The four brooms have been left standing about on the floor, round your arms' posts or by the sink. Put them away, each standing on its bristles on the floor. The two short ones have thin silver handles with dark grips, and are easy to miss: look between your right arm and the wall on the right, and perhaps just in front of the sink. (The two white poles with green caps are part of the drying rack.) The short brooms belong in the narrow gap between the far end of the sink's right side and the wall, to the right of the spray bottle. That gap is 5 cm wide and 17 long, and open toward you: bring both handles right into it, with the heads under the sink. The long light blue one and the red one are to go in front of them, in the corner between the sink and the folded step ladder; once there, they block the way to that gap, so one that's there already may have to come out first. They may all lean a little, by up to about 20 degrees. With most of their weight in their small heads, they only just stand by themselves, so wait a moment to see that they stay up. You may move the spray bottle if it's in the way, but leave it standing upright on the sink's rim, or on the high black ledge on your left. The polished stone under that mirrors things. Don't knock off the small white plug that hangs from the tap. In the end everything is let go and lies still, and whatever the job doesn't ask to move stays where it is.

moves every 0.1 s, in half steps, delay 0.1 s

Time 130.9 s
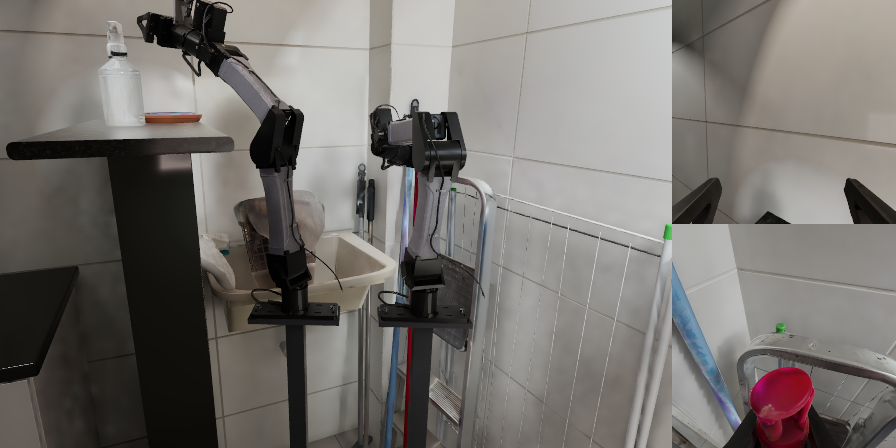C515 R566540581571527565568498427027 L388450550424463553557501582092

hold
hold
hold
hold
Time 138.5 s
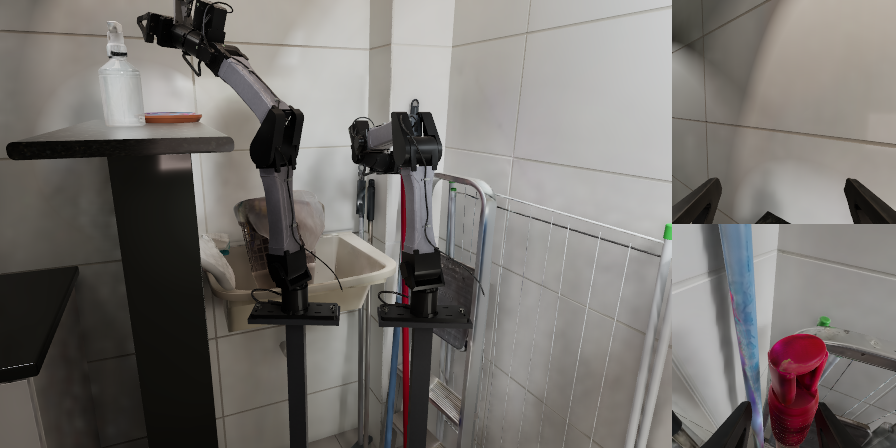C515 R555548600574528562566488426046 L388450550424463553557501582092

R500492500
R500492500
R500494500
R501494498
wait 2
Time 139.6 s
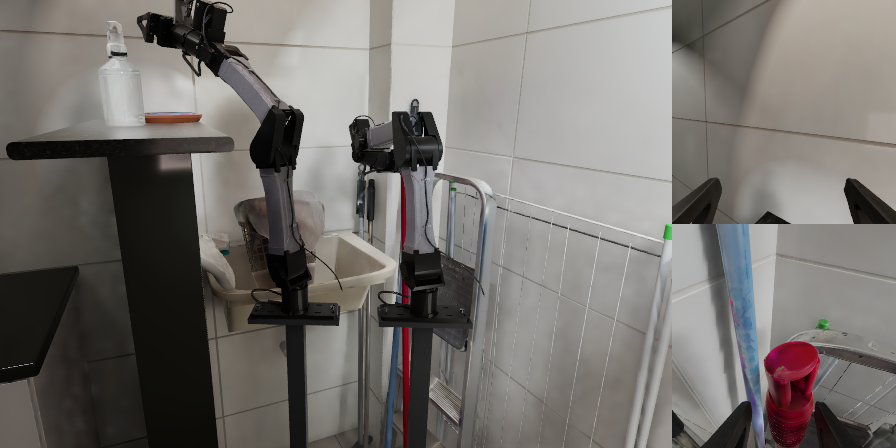C515 R555547600574528562566489426052 L388450550424463553557501582092

R485498489499500502514
R475496482
R466492473
R465492466
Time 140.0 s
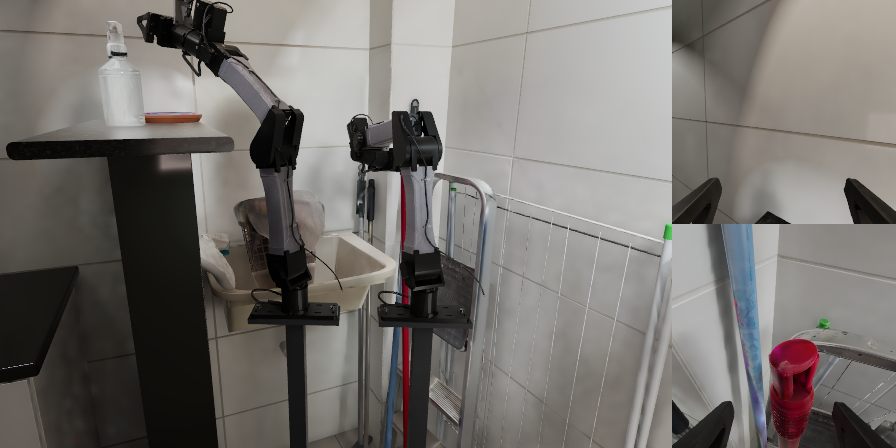C515 R553546599573528563567490427072 L388450550424463553557501582092

R459490456
R456488448
R453490445
R456494444496504498500
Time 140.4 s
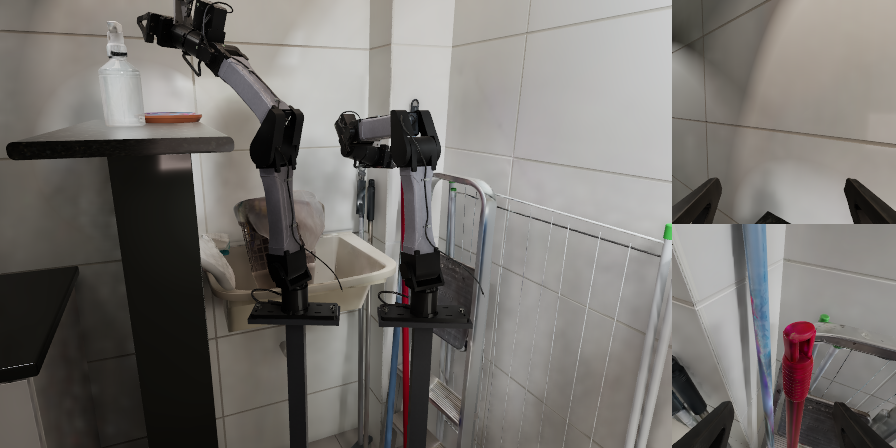C515 R545542594571528564568492428072 L388450550424463553557501582092

R465502448494506495500
R471508453492506494500
R482520467489506490500
R486532478487506490500
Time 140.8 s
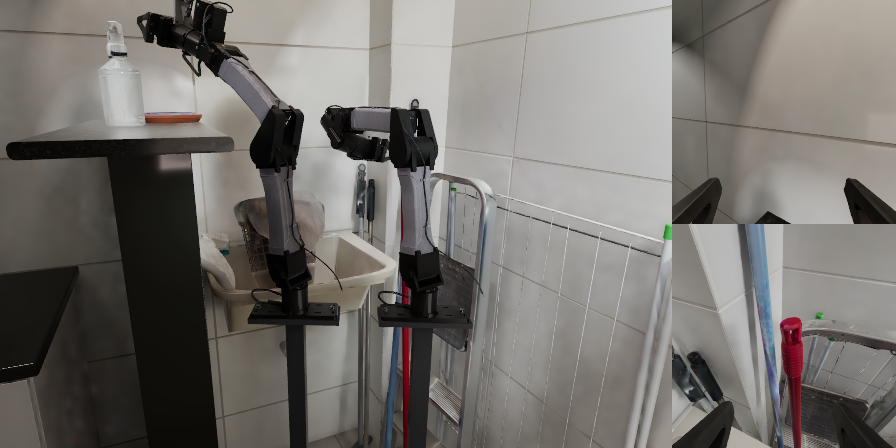C515 R538536586570528566569498427072 L388450550424463553557501582092

R494540490485504489500
R495536497485504489500
R496532500488502488500
R495530502488502488500
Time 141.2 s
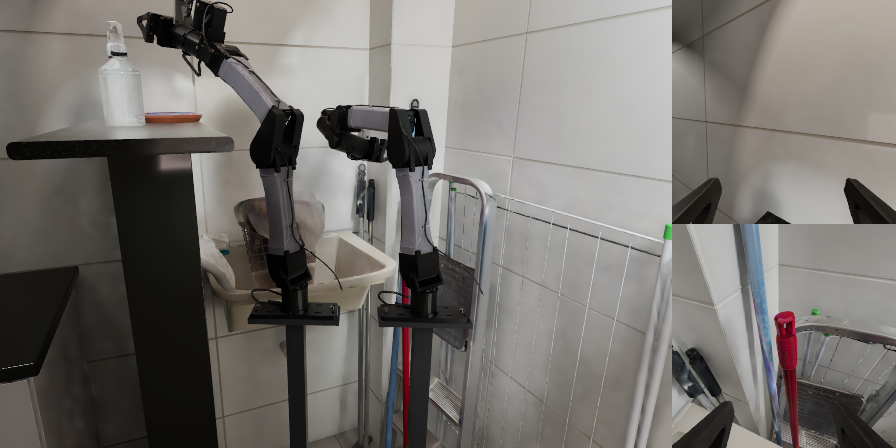C515 R537537584571529564568497426072 L388450550424463553557501582092

R494532504488502488500
R494532504488502488500
R494528504489500490500
R497516501494500495500
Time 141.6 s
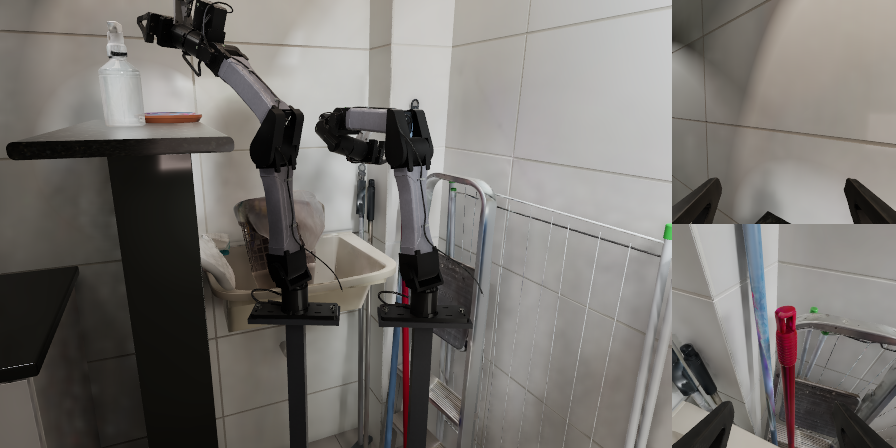C515 R537539584572528563567493426072 L388450550424463553557501582092

R501506498
R503504499
hold
hold
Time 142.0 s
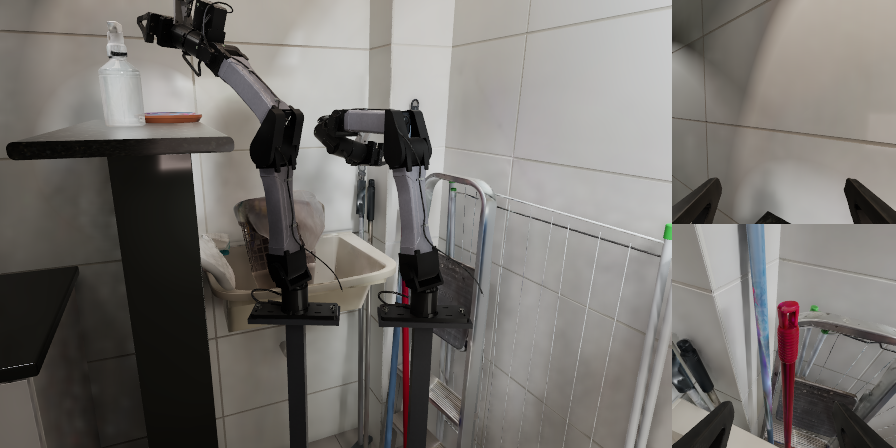C515 R537540584573528562567491426072 L388450550424463553557501582092

hold
R500504500
hold
hold
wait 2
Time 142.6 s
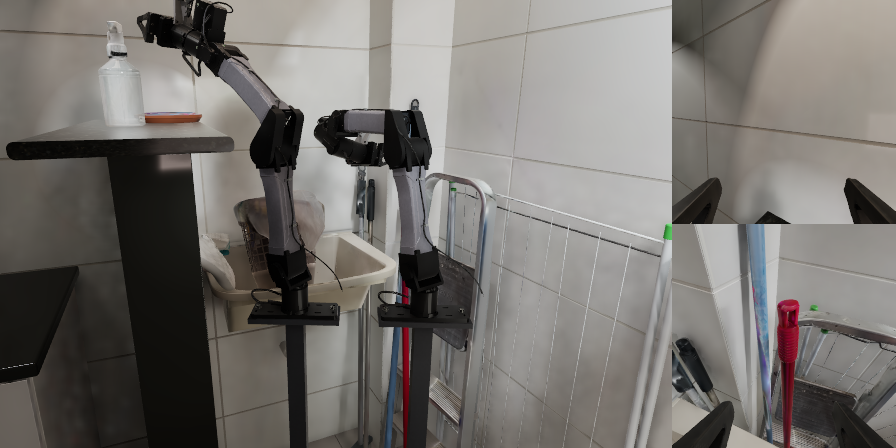C515 R537540584573528562567490426072 L388450550424463553557501582092

hold
hold
hold
hold
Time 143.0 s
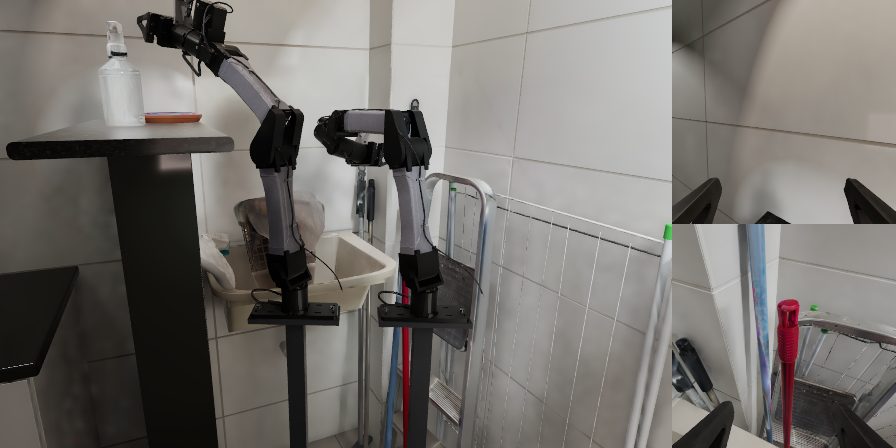C515 R537540584573528562567490426072 L388450550424463553557501582092

hold
hold
hold
hold
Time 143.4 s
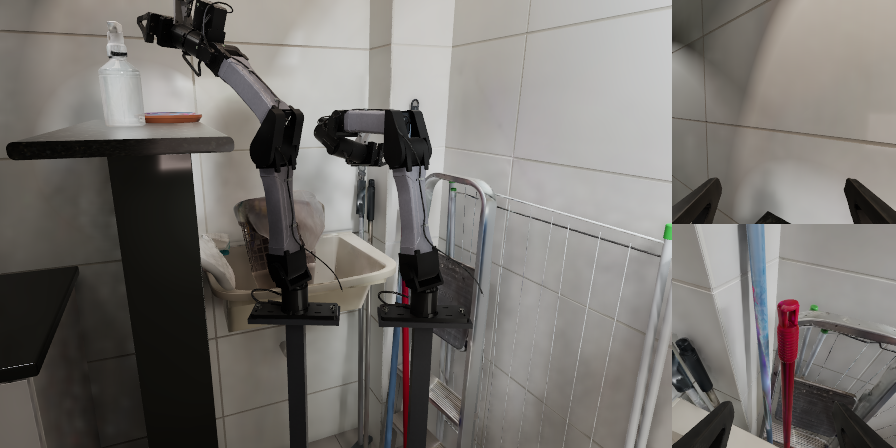C515 R537540584573528562567490426072 L388450550424463553557501582092

hold
hold
hold
hold
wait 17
done
